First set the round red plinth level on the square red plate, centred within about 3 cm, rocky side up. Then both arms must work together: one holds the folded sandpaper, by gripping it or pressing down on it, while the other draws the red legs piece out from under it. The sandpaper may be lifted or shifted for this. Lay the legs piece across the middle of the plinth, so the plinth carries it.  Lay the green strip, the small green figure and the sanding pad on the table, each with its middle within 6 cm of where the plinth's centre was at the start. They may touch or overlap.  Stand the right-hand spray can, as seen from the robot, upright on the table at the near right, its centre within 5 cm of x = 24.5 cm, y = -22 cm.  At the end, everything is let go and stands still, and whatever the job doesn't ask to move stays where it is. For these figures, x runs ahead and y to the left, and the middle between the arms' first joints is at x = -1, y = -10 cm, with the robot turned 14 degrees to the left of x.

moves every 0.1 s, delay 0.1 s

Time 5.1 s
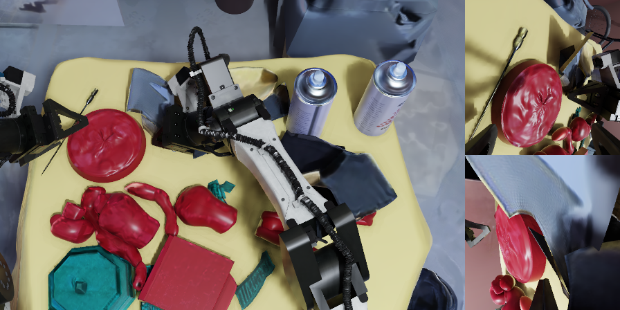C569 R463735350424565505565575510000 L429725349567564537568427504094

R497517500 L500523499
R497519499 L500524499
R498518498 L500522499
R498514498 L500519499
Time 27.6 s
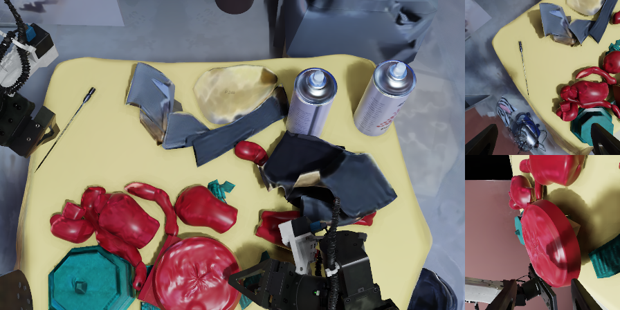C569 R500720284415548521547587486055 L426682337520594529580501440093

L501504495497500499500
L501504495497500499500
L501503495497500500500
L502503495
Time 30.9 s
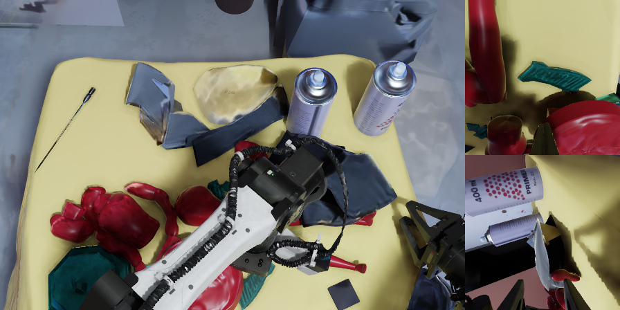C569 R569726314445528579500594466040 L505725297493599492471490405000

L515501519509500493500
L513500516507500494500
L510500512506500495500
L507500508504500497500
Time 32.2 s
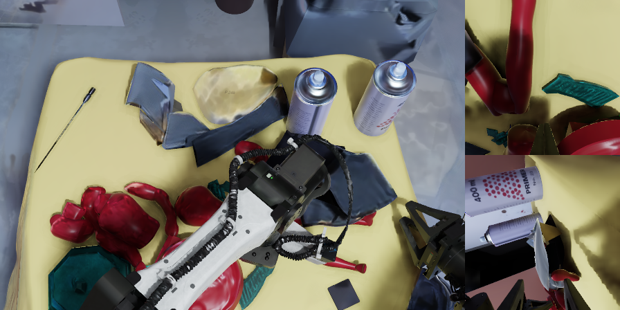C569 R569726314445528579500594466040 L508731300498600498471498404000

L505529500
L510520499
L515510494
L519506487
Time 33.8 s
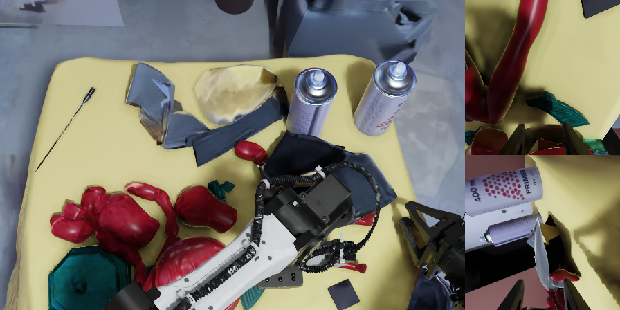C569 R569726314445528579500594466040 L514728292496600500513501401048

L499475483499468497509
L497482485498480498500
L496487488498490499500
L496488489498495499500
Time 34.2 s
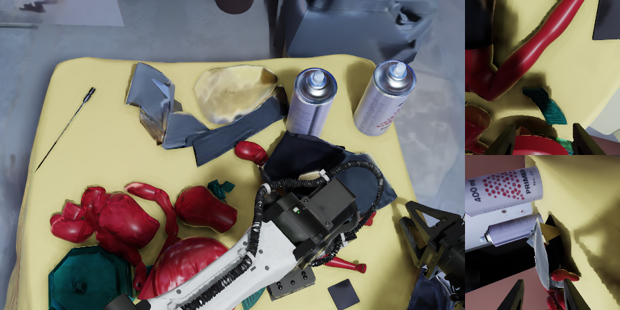C569 R569726314445528579500594466040 L515725291498600501538502408057

L497488489498498499500
L497487489
L498488491
L499492494
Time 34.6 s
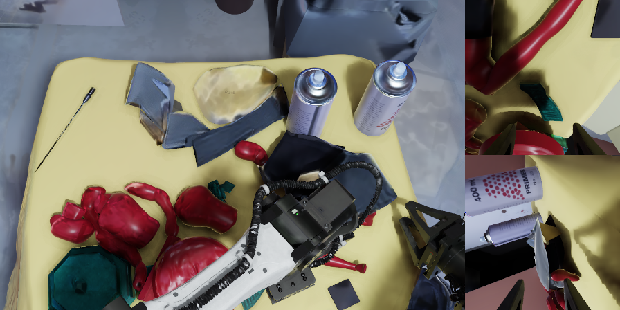C569 R569726314445528579500594466040 L514723289499600500540500409057

L499497497
hold
hold
hold
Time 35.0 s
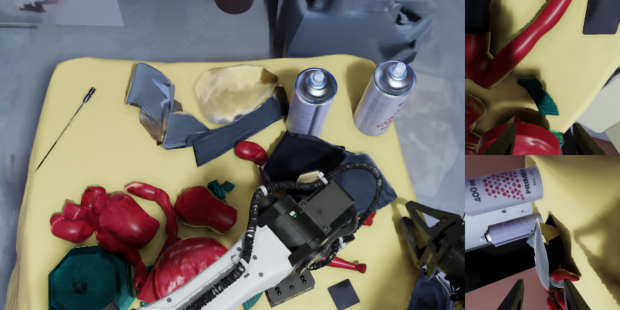C569 R569726314445528579500594466040 L514722288499600499540500408057

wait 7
L497504508500514500481
L494506516500529500481
L492508522500541500470
L491511528500546500480
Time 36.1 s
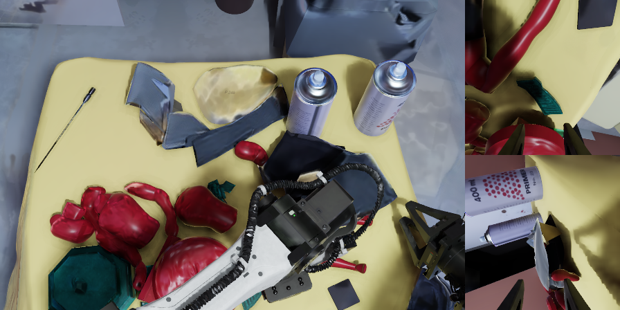C569 R569726314445528579500594466040 L513722290499600499522499402029

L492513531500549500471
L496513532501551499480
L500508526501538498494
L503505519502524498500
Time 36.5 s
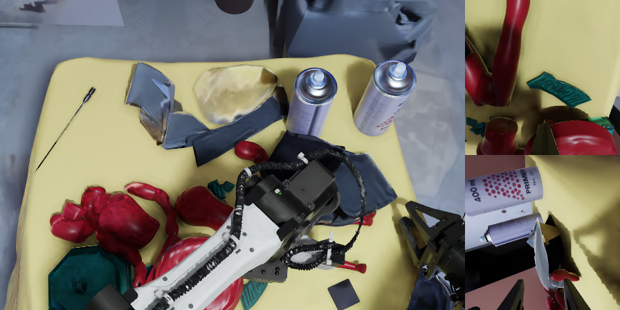C569 R569726314445528579500594466040 L509725295497600497479497402000

L506503515502513498500
L506504513502507498500
L506504513502504498500
L506504512502502498500
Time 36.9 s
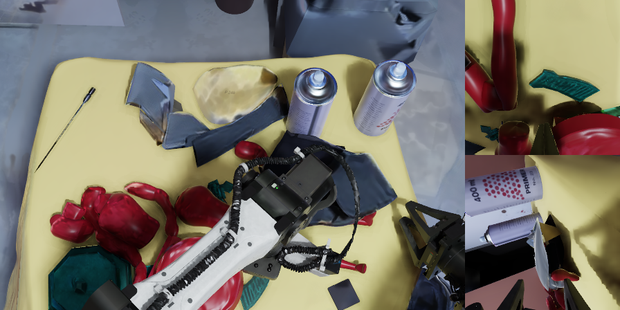C569 R569726314445528579500594466040 L509725296498600498469497405000

L505504511
L502502507
L501500505
hold
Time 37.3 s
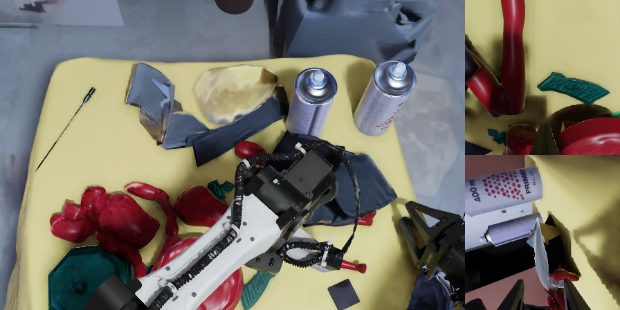C569 R569726314445528579500594466040 L510726299499600499468499405000

hold
hold
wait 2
L499514499
L499527500
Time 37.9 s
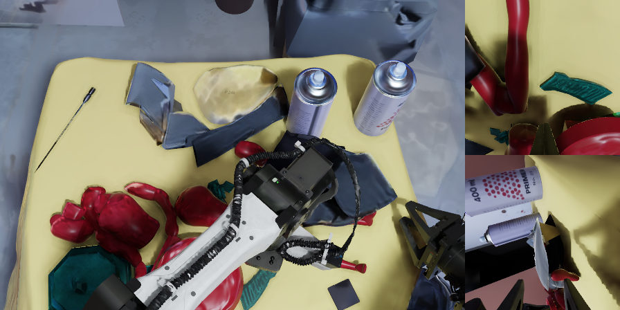C569 R569726314445528579500594466040 L511726299500600500468500405000

L498537499
L496543497
L499534495
L504524494
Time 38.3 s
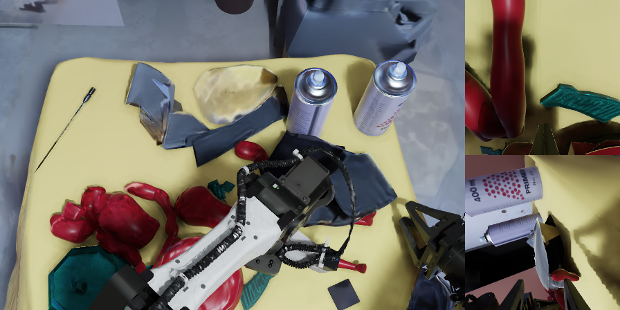C569 R569726314445528579500594466040 L510736299499600499468499405000

L510513489
L515508483
L516505477
L517503474
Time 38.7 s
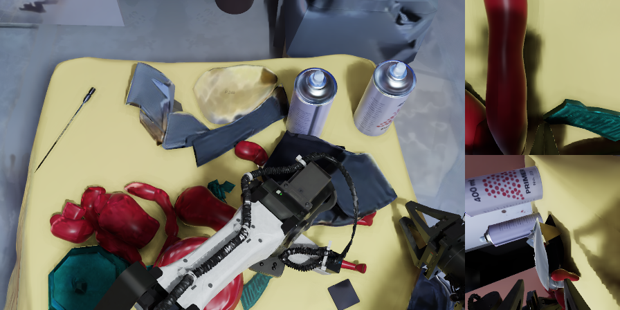C569 R569726314445528579500594466040 L514738298501600501467501406000

L510488480498498502500
L503473486498497502500
L498466488498493502514
L495465486498490502508
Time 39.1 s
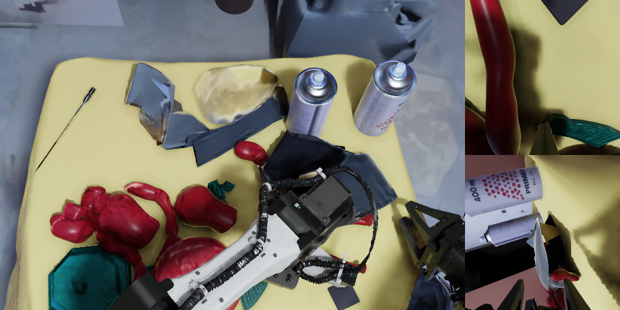C569 R569726314445528579500594466040 L518734296501600501467502406003

L492470480497479503519
L492470479498469502513
L494469478500461501527
L495469478501457500518
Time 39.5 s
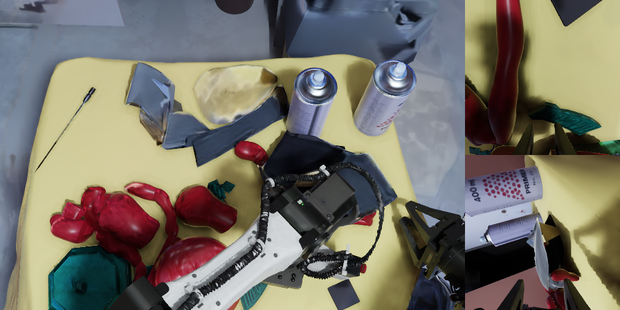C569 R569726314445528579500594466040 L517730293499600499489499401030

L494472476500455500527
L492476475500454500518
L491483477499466501510
L491488480498478502500
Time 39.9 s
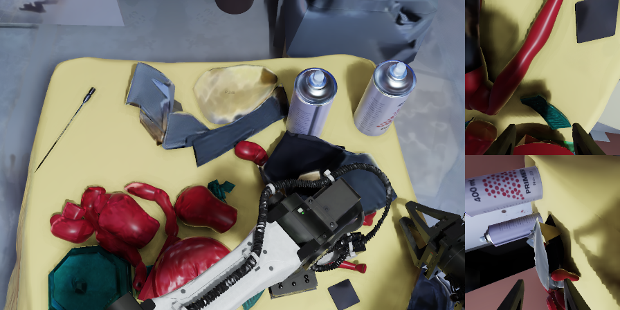C569 R569726314445528579500594466040 L517725290501600501529500404057

L492491485498488502500
L492491486498493502500
L492491487499496502500
L493491487499497502500
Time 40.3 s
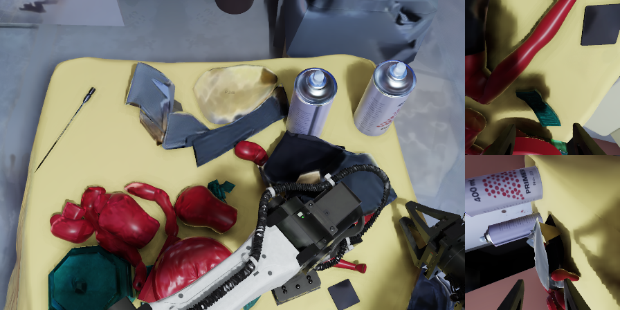C569 R569726314445528579500594466040 L517724289500600500537500407057

L493492489
L495494492
L497497497
L498501499
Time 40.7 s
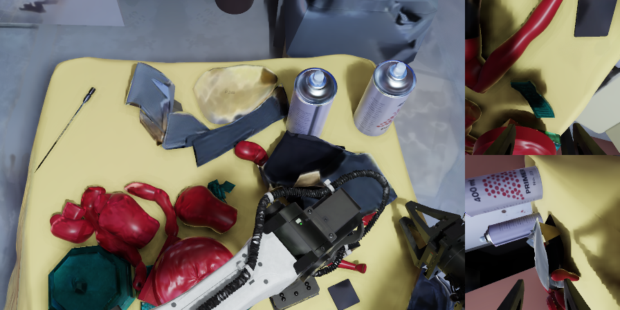C569 R569726314445528579500594466040 L515722286499600499539500408057

hold
hold
hold
hold
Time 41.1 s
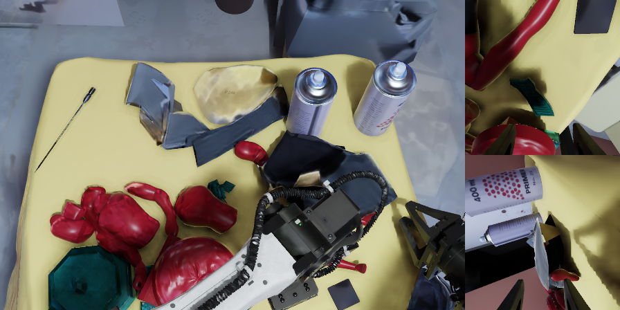C569 R569726314445528579500594466040 L515722286499600499539499408057

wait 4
L498502505504488497500
L496504510507475494500
L495503515511464492492
L499499523515458489492
L503505527514465489494
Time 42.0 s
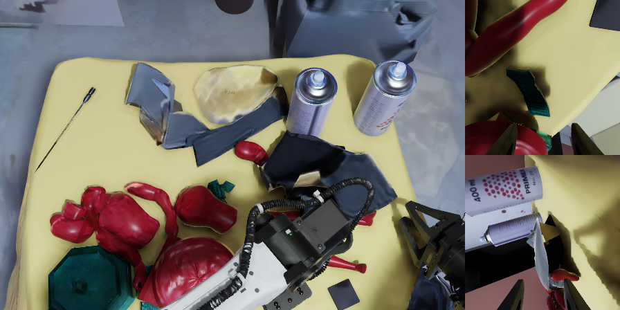C569 R569726314445528579500594466040 L511725284500600502560502420050

L505513528512474491500
L507522527509483493500
L508527524508490495500
L507524521506493496500
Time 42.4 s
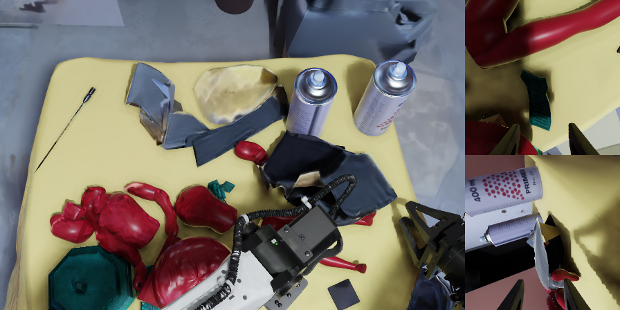C569 R569726314445528579500594466040 L511730287504599509574503433049

L505522519504495498500
L504519517503496498500
L503517516503496499500
L501518514503497499500
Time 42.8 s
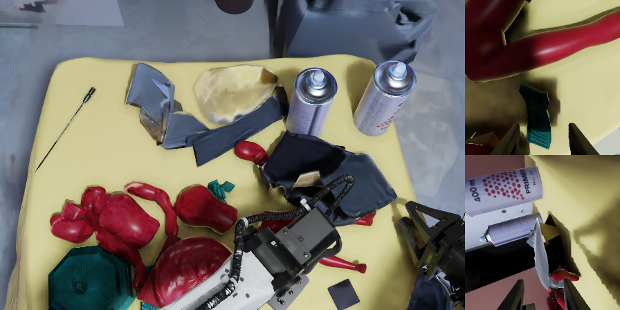C569 R569726314445528579500594466040 L513733289506599511575503434049

L501520514502497500500
L500521513502497500500
L501521514502497500500
L500517513502497500500
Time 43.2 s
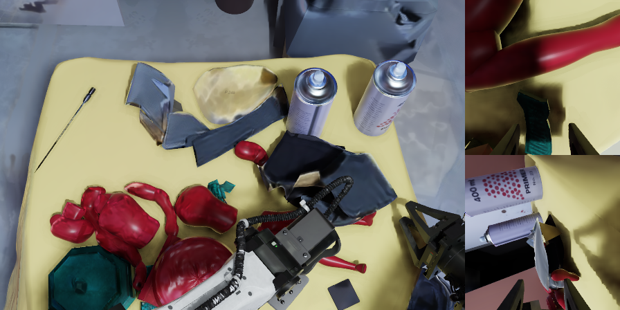C569 R569726314445528579500594466040 L513737289506599511575503434049

L500514513502497500500
L499511512502497500500
L499511511502497500500
L499511511502497500490
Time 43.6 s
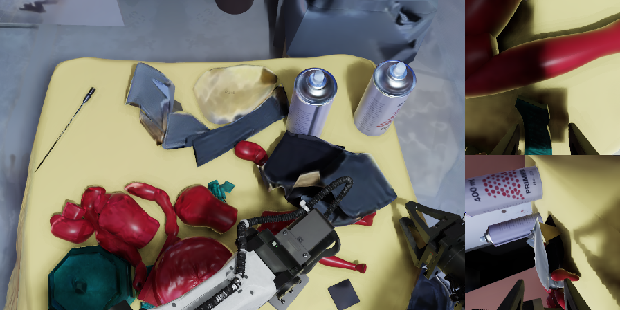C569 R569726314445528579500594466040 L513738290506599511575503434049

L498511511502497500490
L499510509501498500487
L501509507501499500492
L503509506501499499489
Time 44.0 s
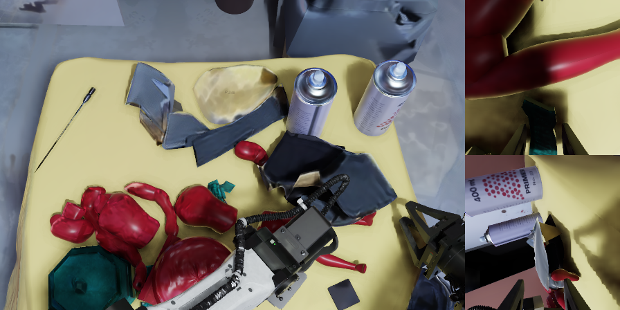C569 R569726314445528579500594466040 L512738291505599513576505435032

L504509505501499499493
L505509504500500499487
L504509504501499499489
L503510505501499499492
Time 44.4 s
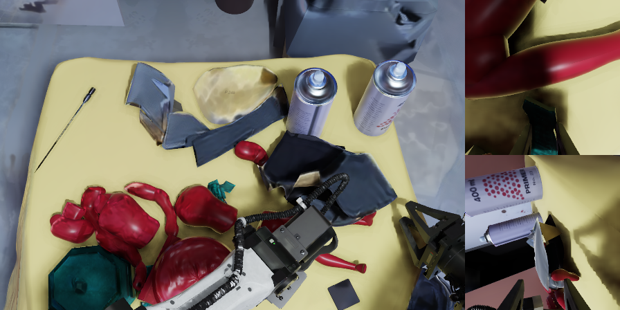C569 R569726314445528579500594466040 L513738291506599512576503435021

L501510506
L501510506
L501510506
L501510506
L500510506
L501510506
L501510506
L500510506
L500510506
L501510506
L501510506
L501510506
L500502504
L500495501
L500493503501499500514
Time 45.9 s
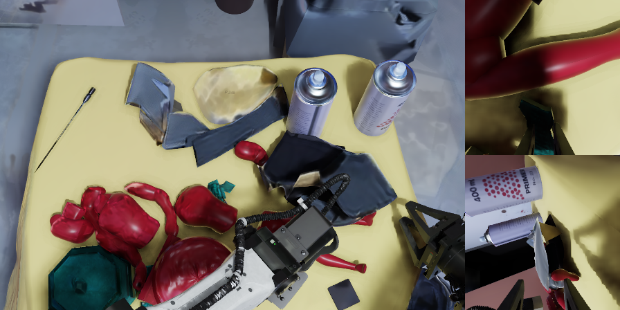C569 R569726314445528579500594466040 L513738291506599512576503435019

L499491504501499500514
L498490506501499500526
L498490508501500500518
L500491507501500500510
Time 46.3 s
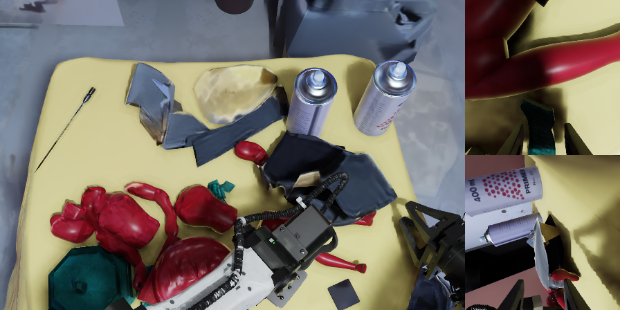C569 R569726314445528579500594466040 L512738292506599512577503436049

L501492506
L501495505
L502496505
L502499505
L502503505
L501505505
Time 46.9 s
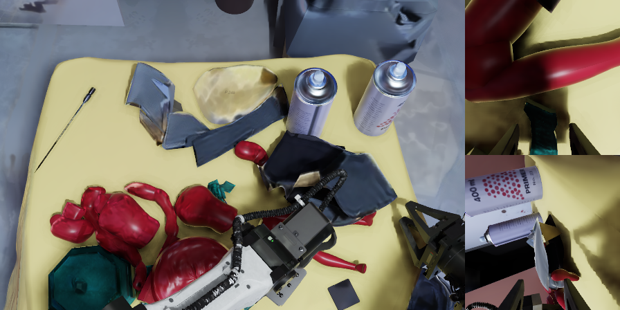C569 R569726314445528579500594466040 L513738292507599513577503436050

L500507504
L499504503
L498503502
L498503502
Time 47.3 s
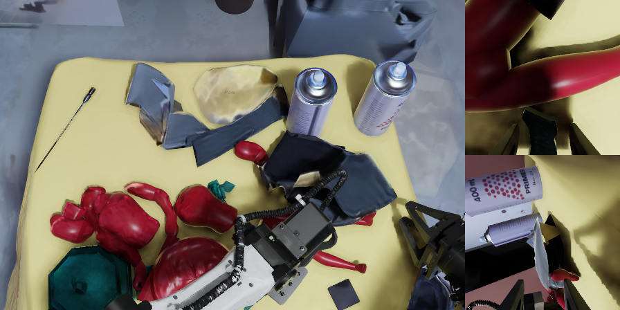C569 R569726314445528579500594466040 L513739293507599513577503437050

L498503502
L498503502500501501489
L498503502500501501489
L498503502500501501487
L497503501500501502492
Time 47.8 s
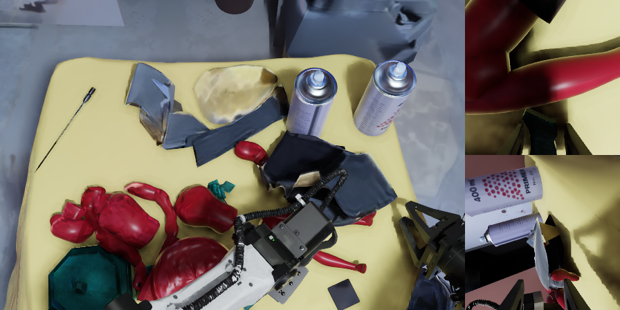C569 R569726314445528579500594466040 L514739293508599513577502436037

L496502501500501502489
L496502501500500502492
L496502501500500502486
L496502500500500502486
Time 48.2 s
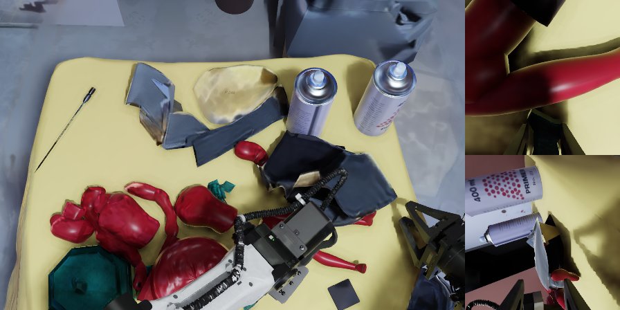C569 R569726314445528579500594466040 L514739293508599513577502436032

L496502500500500502487
L496502500
L496502500
L496502500
L496502500
L496502500
L496502500
L496502500
L496502500
L496502500
L496502500
L496502500
L496502500
L502498500
L509494500
L512478502
L513462502
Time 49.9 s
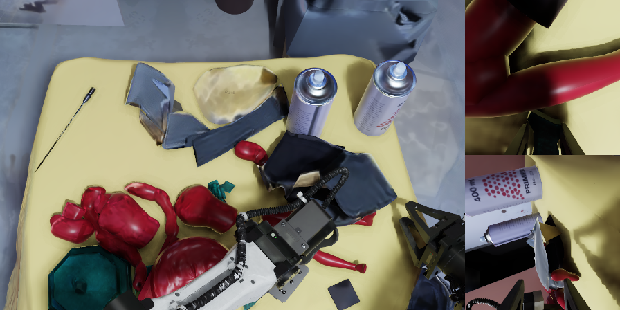C569 R569726314445528579500594466040 L514739294506599512577503436032

L511439502
L506419498
L488417503500496498490
L471418508501493497490
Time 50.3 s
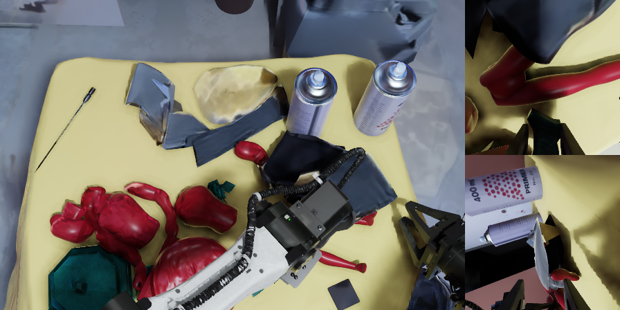C569 R569726314445528579500594466040 L517725299505599514577505437032

L446437520502487496490
L433454530504483495490
L429467536506482495490
L431477536507482495490
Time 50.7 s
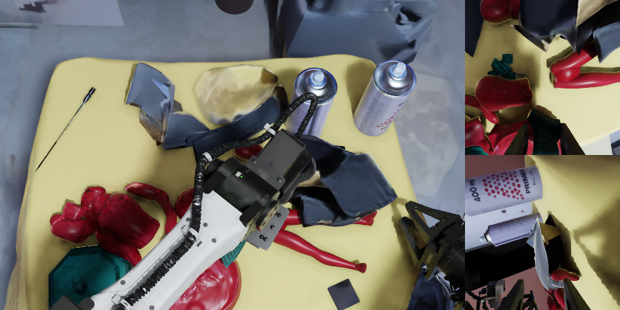C569 R569726314445528579500594466040 L496715312502599517589506454032

L437480538508483494490
L441478541511484493490
L443476547513484492490
L444477550514484492490
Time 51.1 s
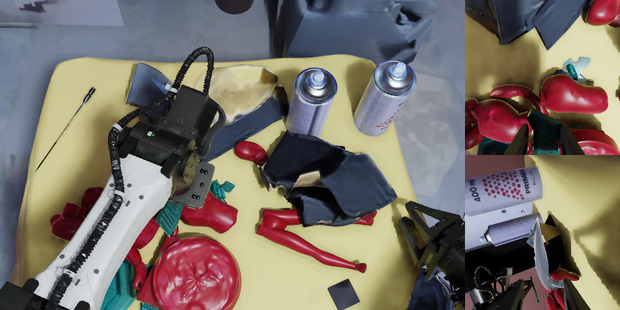C569 R569726314445528579500594466040 L470715325498598519597507477032

L446479554514484492490
L448481559514484492490
L455493557513487493490
L461502554512490493490
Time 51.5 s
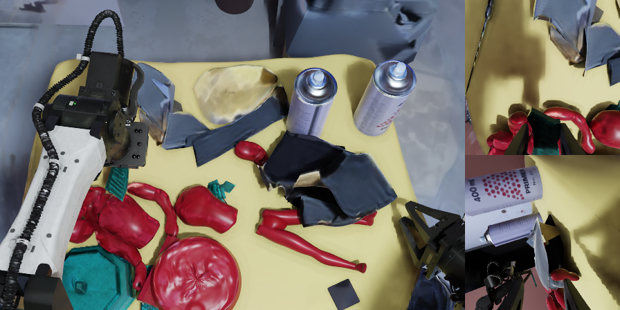C569 R569726314445528579500594466040 L446716341494597525600506500032

L474516548511496494490
L483525546510501494490
L492524542510504494490
L496519542511504494490
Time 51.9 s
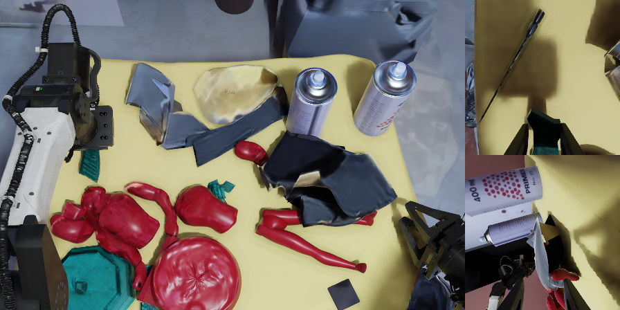C569 R569726314445528579500594466040 L434732349493597523600506507032

L503505538512504495490
L507494534513504495490
L511490533513504496490
L511493533513504496490
